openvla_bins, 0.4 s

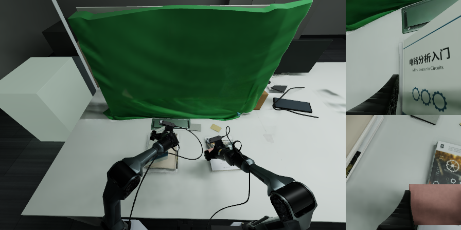R 225 212 880, -18 14 97, 94 -26 21, 75. L -66 134 896, -27 10 96, 93 28 23, 93. Camera 906, -1 -67 -74

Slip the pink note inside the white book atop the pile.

128 128 128 128 128 128 175 79 109 112 125 155 101 237
